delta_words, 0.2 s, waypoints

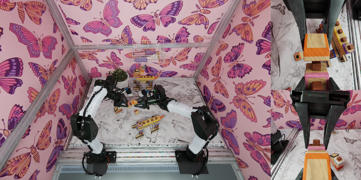R -9 685 417, -98 17 -11, -10 10 99, 31. L -69 678 412, 69 72 -7, 6 -15 -99, 31. Camera 908, -1 79 62, 100 2 0

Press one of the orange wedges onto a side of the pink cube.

R left 4 up 1 tipaway 0 close 31 L right 0 close 31
